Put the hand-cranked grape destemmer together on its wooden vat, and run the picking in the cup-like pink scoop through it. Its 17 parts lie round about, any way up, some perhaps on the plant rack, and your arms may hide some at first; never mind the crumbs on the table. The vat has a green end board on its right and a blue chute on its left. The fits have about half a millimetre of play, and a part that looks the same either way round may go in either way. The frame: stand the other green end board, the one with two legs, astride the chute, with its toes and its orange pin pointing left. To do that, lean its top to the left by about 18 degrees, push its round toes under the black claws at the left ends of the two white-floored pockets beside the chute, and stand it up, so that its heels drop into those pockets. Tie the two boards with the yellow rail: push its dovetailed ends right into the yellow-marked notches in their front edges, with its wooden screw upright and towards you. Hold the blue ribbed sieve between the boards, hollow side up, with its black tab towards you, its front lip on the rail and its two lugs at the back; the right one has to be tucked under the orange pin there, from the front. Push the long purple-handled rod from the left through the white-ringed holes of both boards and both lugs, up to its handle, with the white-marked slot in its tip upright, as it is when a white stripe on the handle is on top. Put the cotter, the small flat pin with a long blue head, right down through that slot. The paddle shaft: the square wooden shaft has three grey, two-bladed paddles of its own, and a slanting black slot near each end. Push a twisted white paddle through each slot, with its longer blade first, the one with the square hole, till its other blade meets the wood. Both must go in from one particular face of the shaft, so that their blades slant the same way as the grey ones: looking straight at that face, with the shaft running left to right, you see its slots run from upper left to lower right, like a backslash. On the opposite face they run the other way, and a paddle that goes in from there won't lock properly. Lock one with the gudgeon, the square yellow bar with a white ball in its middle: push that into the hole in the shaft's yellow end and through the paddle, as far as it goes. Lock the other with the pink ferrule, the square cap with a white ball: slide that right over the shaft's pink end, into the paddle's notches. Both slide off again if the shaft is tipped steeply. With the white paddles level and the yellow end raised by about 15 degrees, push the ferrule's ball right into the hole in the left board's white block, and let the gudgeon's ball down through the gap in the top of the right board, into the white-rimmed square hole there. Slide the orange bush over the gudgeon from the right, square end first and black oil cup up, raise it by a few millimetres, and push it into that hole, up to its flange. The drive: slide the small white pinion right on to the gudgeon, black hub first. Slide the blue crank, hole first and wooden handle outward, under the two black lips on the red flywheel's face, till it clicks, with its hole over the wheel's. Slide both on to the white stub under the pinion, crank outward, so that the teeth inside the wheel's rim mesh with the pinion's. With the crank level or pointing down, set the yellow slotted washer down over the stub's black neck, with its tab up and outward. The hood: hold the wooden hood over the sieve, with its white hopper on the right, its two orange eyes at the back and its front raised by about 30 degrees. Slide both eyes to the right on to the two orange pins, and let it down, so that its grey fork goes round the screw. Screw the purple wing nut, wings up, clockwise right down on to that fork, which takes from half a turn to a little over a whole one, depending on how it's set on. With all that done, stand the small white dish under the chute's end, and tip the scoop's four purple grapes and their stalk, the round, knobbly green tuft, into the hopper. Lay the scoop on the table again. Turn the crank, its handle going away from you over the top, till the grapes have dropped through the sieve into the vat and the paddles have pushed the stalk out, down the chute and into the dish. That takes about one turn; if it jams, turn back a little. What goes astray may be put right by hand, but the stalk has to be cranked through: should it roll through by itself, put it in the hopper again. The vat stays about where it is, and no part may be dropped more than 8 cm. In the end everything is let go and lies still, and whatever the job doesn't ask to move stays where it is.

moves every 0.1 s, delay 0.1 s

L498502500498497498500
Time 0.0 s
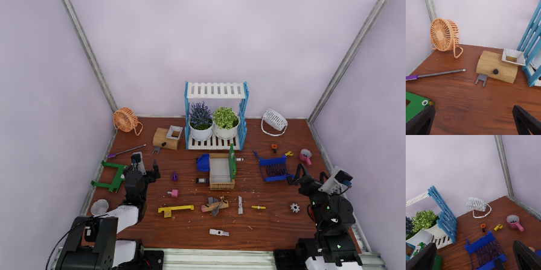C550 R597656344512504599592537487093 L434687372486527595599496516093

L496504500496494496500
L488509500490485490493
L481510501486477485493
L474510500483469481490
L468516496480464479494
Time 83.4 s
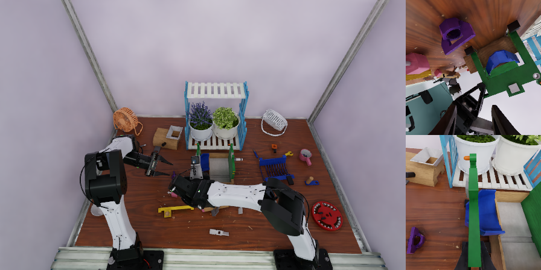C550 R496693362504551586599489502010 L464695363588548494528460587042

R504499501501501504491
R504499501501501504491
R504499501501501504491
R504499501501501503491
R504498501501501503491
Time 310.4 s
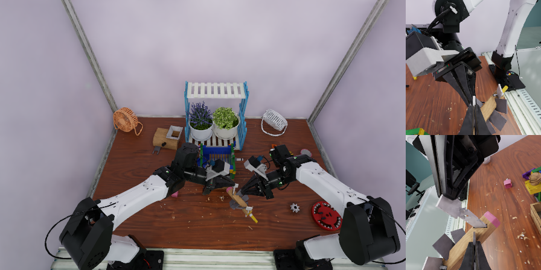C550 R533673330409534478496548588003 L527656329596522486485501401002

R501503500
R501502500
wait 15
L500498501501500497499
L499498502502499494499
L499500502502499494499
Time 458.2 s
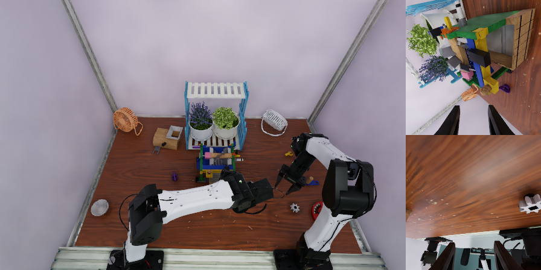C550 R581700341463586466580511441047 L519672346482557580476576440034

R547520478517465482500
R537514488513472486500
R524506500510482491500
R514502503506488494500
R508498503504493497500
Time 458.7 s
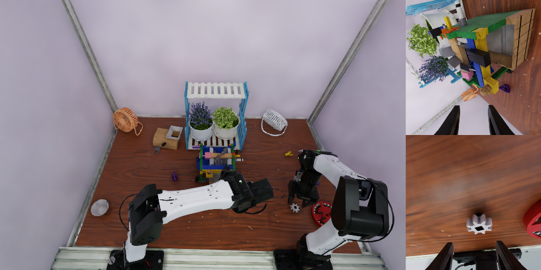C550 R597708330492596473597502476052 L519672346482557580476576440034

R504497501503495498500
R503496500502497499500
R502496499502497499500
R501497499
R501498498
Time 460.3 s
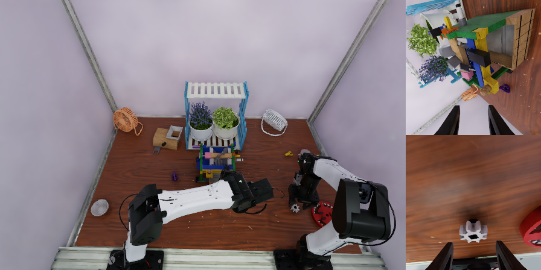C550 R598711328495597475598500482052 L519672346482557580476576440034

R499512501
R498513501
R498512501
R499510501
R499508502
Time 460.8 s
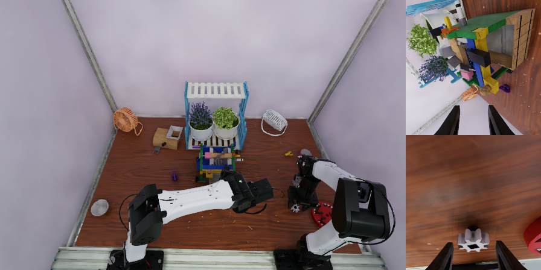C550 R598714328495597476598500482052 L519672346482557580476576440034

R498506502
R498505502
R498505501
R498505501
R499504501
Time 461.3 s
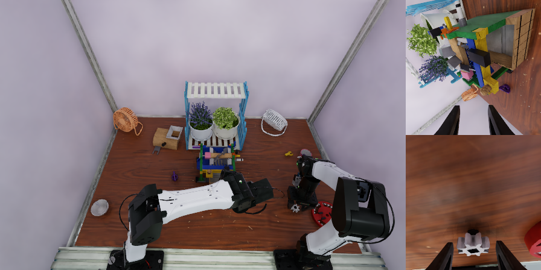C550 R599716328495597476598500482052 L519672346482557580476576440034

R499502500
hold
hold
hold
R499500500499501500460
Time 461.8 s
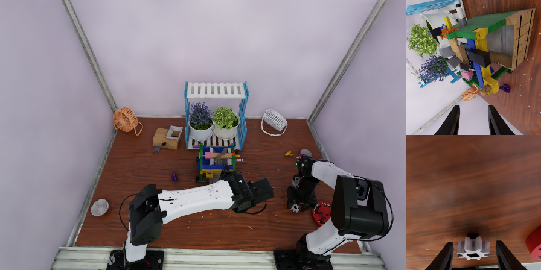C550 R599716328495597475598500482052 L519672346482557580476576440034

R499500500499501500460
R499500500499501500466
R499499500500500500466
R499499500500500500466
hold
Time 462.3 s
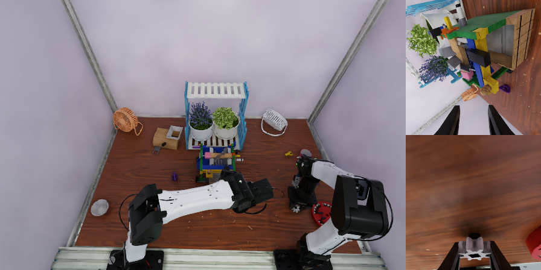C550 R598716328495597475598500481034 L519672346482557580476576440034

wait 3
R500492500
R500485500
R494476506504496504490
R488468513509492507490
R477469523518483514490
R468473530524476519490
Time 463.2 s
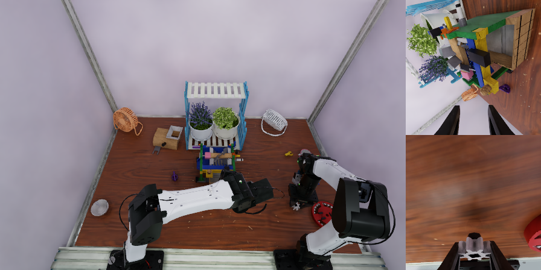C550 R597711330492597479598505483035 L519672346482557580476576440034

R461478534528471523490
R459479541531469525490
R457478545534468527490
R456477547535467527490
R455475549537467528490
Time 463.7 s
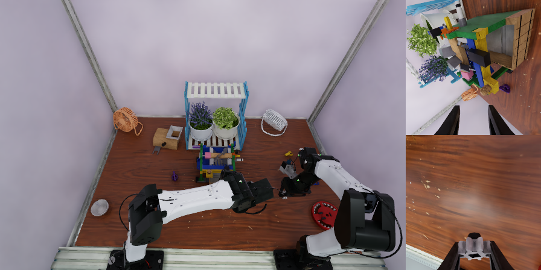C550 R584705341467595500593532518035 L519672346482557580476576440034

R455473550538467528490
R454472550539467528490
R454472549539467528490
R453470548540467529490
R454468547540467530490
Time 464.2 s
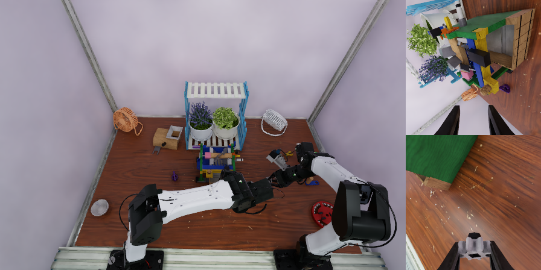C550 R570700354439578512569545557035 L519672346482557580476576440034

R454467545541467530490
R455466543541468531490
R456465539540469530490
R459465536538470530490
R467469526532476525490
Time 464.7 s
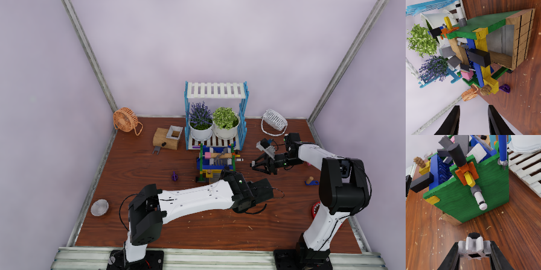C550 R552694372411545507522529593035 L519672346482557580476576440034

R476474516525482521490
R486480503515489514490
R492484499509494510490
R495488498506497507490
R495490499504498506490
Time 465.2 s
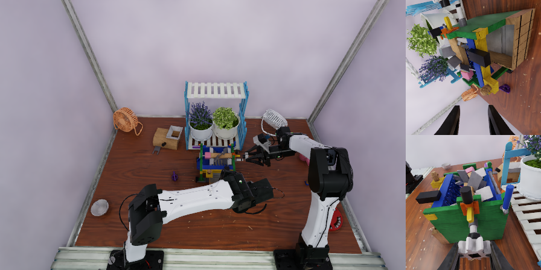C550 R545688378404529499502510600035 L519672346482557580476576440034

R496492499503498505490
R496492500503498504490
R497494500502499503490
R498496501
R499498501
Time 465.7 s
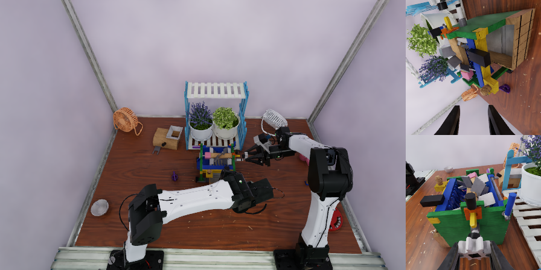C550 R544686378403525498500507600035 L519672346482557580476576440034

hold
hold
hold
hold
hold
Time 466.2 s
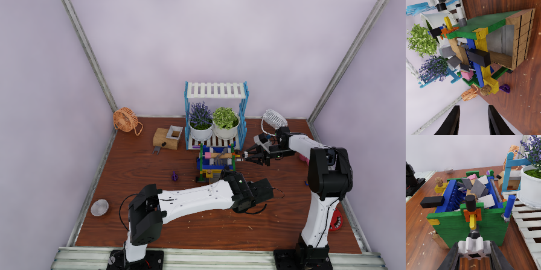C550 R544686378403524498500506600035 L519672346482557580476576440034

hold
hold
hold
R499500499
R498501498
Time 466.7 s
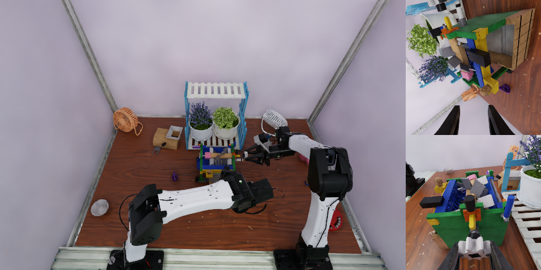C550 R544686378403524498500506600035 L519672346482557580476576440034

R498501497
R498501497
R498500497
R498499498
R498498498
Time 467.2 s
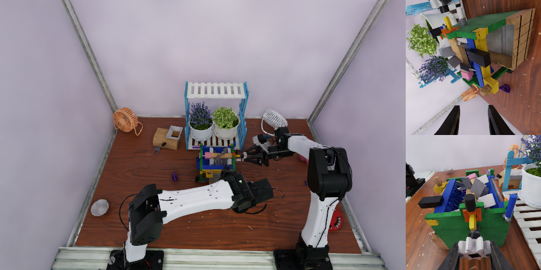C550 R543687378403524498500508600035 L519672346482557580476576440034

R498496498
R499496498
R500495498
R500494499
R501494498
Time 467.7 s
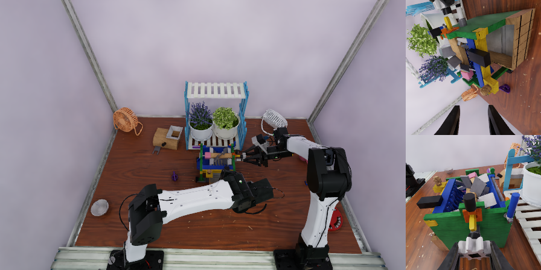C550 R542688378403524498500508600035 L519672346482557580476576440034

R501494498
R500495498
R500498499
hold
R500502500
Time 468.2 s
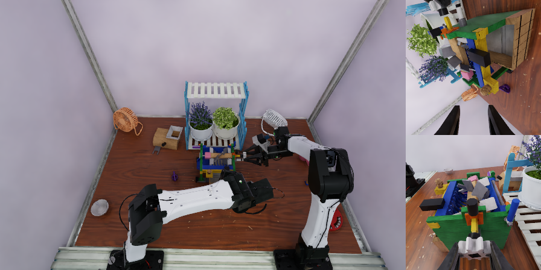C550 R542686377403524498500506600035 L519672346482557580476576440034

R501502500
hold
hold
hold
hold
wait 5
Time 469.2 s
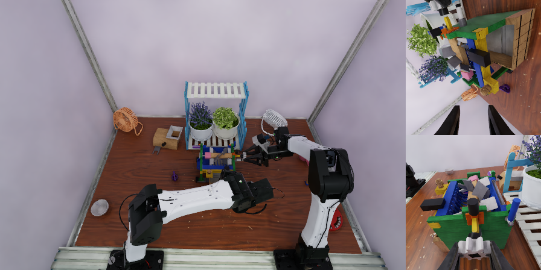C550 R542686377403524498500507600035 L519672346482557580476576440034

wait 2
R500501501
R499501502
R499501502
R499501503
R499501503
R499500503
R499500503
R499500503
R499500503
R499501502
R499501501
R499502500
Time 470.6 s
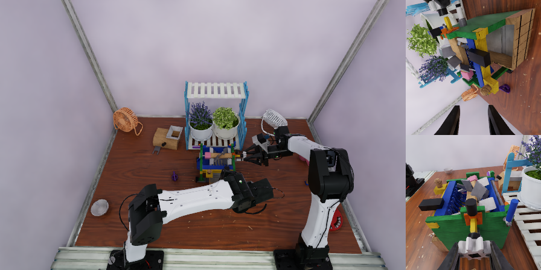C550 R542686378403525498500506600035 L519672346482557580476576440034

R499502500
hold
hold
hold
hold
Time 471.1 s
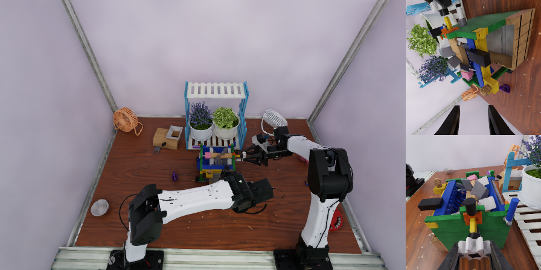C550 R542686378403525498500507600035 L519672346482557580476576440034

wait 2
R500500500500499500490
R499499499
R498499498
R498500496
R498500496
R498499497
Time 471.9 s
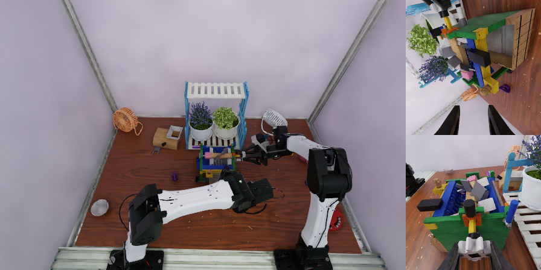C550 R541686378403525498499506600035 L519672346482557580476576440034

R498500497
R497500497
R497499496
R497499497
R500500500
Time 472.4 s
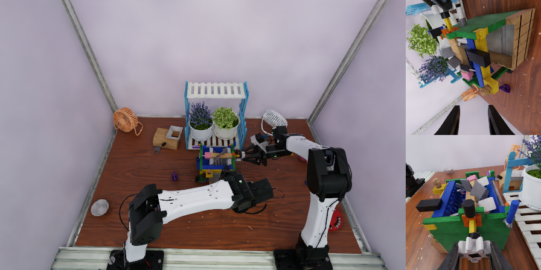C550 R541686378403525497499507600035 L519672346482557580476576440034

hold
hold
hold
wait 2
R500499499
hold
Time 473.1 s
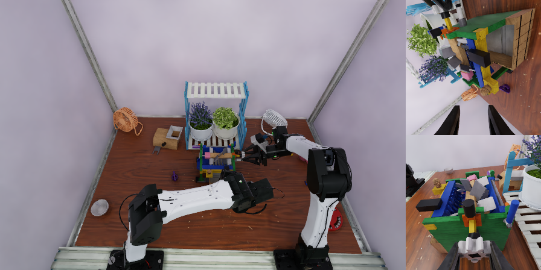C550 R541686378403525497499507600035 L519672346482557580476576440034

R500499498
R500498498
R500498498
R500498497
R500498497
R500498497
R500498497
R500498497
R500498497
R500498498
R500498498
R500498498
R500498498
R500498499
hold
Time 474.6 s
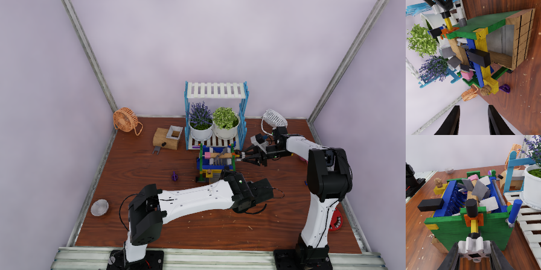C550 R541686377403525497499507600035 L519672346482557580476576440034

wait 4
R500499501
R498499501
R497499501
R496500501
R496500501
R496500501
R496500501
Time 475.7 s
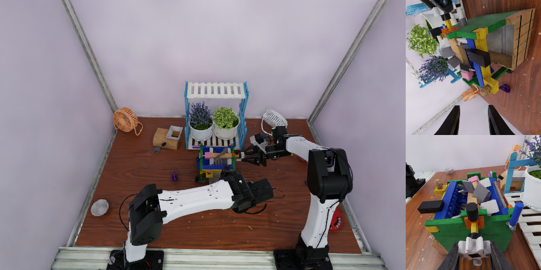C550 R540686377403525497499507600035 L519672346482557580476576440034

R496500501
R497500501
R498500501
hold
hold
